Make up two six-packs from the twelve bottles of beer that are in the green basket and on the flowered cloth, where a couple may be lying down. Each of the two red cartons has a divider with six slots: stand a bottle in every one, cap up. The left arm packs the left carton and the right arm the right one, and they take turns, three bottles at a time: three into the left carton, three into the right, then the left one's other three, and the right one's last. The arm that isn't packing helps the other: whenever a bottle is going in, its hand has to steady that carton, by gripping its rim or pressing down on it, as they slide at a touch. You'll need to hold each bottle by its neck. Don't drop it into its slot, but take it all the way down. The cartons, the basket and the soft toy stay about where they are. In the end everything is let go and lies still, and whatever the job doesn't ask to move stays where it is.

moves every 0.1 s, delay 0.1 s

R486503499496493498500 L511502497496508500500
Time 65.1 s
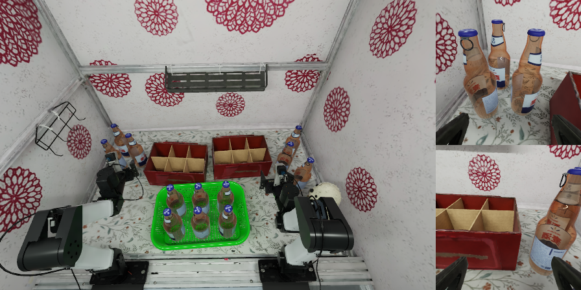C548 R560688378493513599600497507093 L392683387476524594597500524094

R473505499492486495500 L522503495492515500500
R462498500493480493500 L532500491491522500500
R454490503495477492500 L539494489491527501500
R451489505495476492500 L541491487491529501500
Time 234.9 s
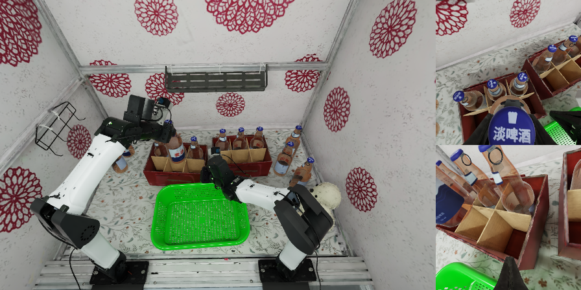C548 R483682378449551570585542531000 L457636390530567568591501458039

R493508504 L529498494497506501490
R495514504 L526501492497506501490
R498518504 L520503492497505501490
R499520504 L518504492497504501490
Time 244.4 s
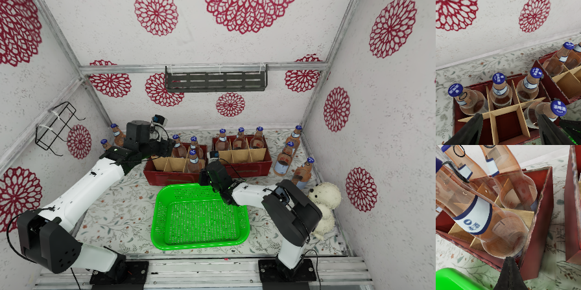C548 R480689379448547572584544532000 L448651391528556578594499466063

R504514496496500496500 L451543489481490507500
R504514496496500496500 L452542488481490506500
R504514496496500496500 L452542487481490505500
R504514497496500496500 L451543486480489504500
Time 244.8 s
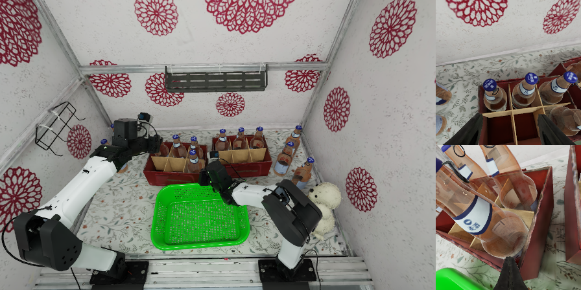C548 R480689379448547572584544532000 L434652395518556581598500479063

R504514497496500496500 L452543486480489504500
R504514496496500496500 L455542485480490503500
R504514497496500496500 L455542486480490503500
R504514497496500496500 L454542487480489502500
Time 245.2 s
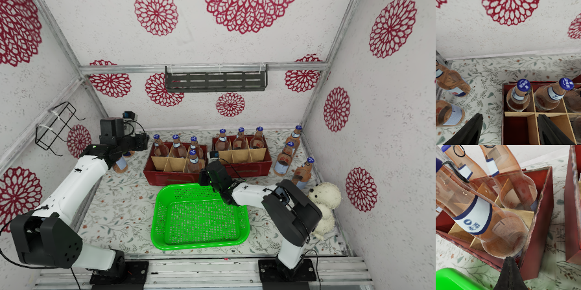C548 R480689379448547572584544532000 L418652397507556582600499492063

R504514496496500496500 L455541488481489501500
R504514496496500496500 L455543488480489501500
R504514497496500496500 L456546489480489500500
R504514496496500496500 L457547489480490499500
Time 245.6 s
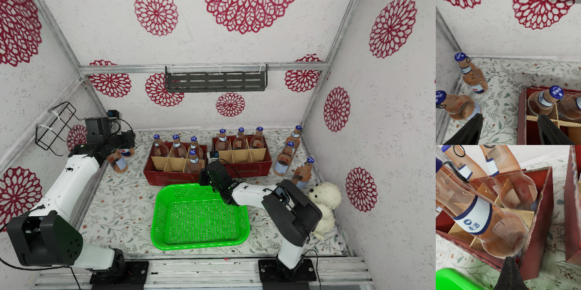C548 R480689379448547572584544532000 L403651398496556583600499505063

R504514496496500496500 L457547489480490499500
R504514497496500496500 L458545489481490498500
R504514497496500496500 L461543489482491498500
R504514496496500496500 L473543488482493498500
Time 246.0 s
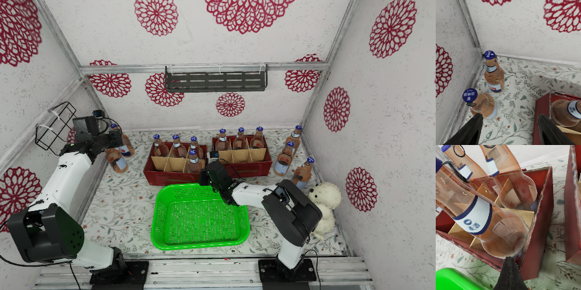C548 R480689379448547572584544532000 L389652399486557581598499518063

R504514496496500496500 L479543488482495497500
R504514497496500496500 L482543488482495497500
R504514497496500496500 L482543488482496497500
R504514496496500496500 L483543487482496496500
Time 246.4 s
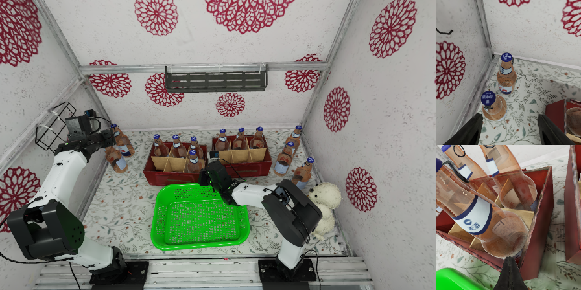C548 R480689379448547572584544532000 L381652400480557580597499524063

R504514496496500496500 L487543487482496496500
R504514497496500496500 L490543487482497496500
R504514497496500496500 L492544487482498496500
R504514496496500496500 L491544487482498496500
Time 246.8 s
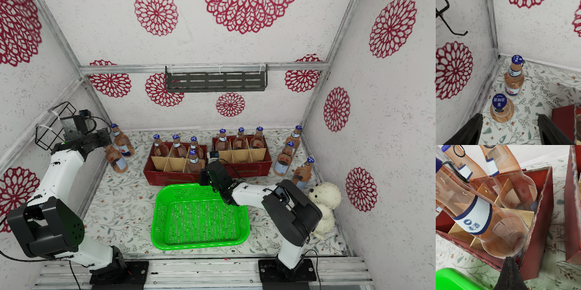C548 R480689379448547572584544532000 L376652400477557579596500528063

R504514496496500496500 L491544487483497495500
R504514496496500496500 L493543487483498495500
R504514496496500496500 L496543487483499495500
R504514496496500496500 L499543487482499495500
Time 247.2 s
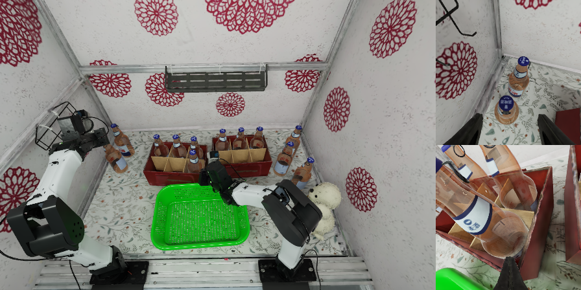C548 R480689379448547572584544532000 L373652400475556579595499531063

R504514497496500496500 L501544488482500495500
R504514497496500496500 L502544487482500495500
R504514496496500496500 L502545487482500495500
R504514496496500496500 L502545487482500495500
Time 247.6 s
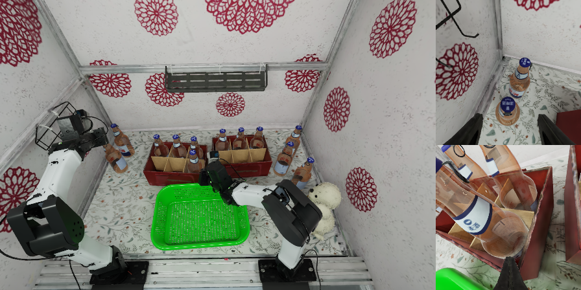C548 R480689379448547572584544532000 L372652400475556579595499531063

R504514497496500496500 L502542486482500495500
R504514496496500496500 L503534484485500496500
R504514497496500496500 L504524484488500497500
R504514497496500496500 L504516486491500498500
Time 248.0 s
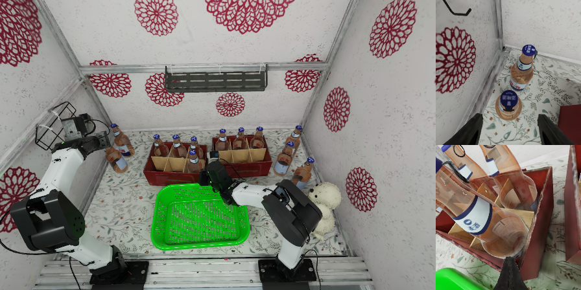C548 R480689379448547572584544532000 L372660400476563574595500531063

R504514497496500496500 L503513488493500498500
R504514497496500496500 L503510491494500498500
R504514496496500496500 L502506494496500499500
R504514496496500496500 L501503497
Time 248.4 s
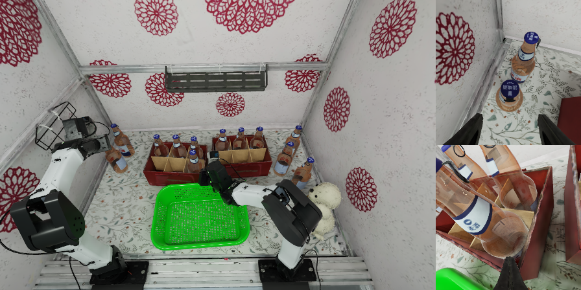C548 R480689379448547572584544532000 L373663397477568569595500531063

R504514497496500496500
R504514496496500496500
R504514496496500496500 L500498501
R504514496496500496500 L500498501
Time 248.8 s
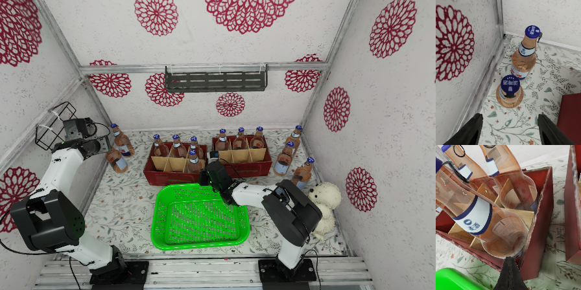C548 R480689379448547572584544532000 L373664396477570568595500531063

R504514497496500496500 L500498501
R504514497496500496500 L500498501
R504514496496500496500 L500498501
R504514496496500496500 L500498501
R504514496496500496500 L500498501
R504514496496500496500 L500498501
R504514497496500496500 L500498501
R504514496496500496500 L496507513504500501500
R504514496496500496500 L493516524506500502500
R504514496496500496500 L492521526505500501500
R504514496496500496500 L492536524
R504514497496500496500 L493543522498500499500
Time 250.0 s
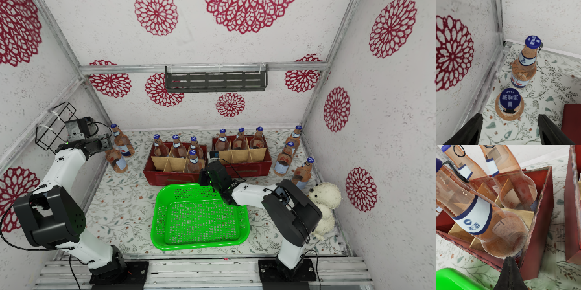C548 R480689379448547572584544532000 L371666401476566572595500531063

R504514496496500496500 L495538517
R504514496496500496500 L496535513497500499500
R504514497496500496500 L497532508497500499500
R504514497496500496500 L498524505497500499487
